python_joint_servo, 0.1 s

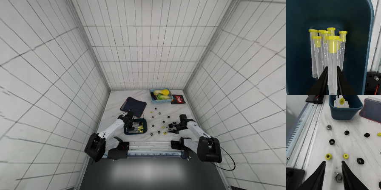R joints 2 65 27 -56 -49 -100, 132 -185 68, 1 76 -65, 100 4 6, 39. L joints -30 67 39 -52 15 54, 153 166 68, 2 -31 -95, -100 -8 1, 18. Camera -126 69 923, 64 0 -76, -1 -100 0
right.servo_j([0.031, 1.126, 0.466, -0.981, -0.859, -1.738])
right.gripper.move(0.039)
left.servo_j([-0.520, 1.166, 0.676, -0.904, 0.259, 0.944])
left.gripper.move(0.018)

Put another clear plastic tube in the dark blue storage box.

right.servo_j([0.011, 1.127, 0.434, -1.045, -0.902, -1.767])
right.gripper.move(0.038)
left.servo_j([-0.517, 1.192, 0.644, -0.867, 0.230, 0.934])
left.gripper.move(0.003)
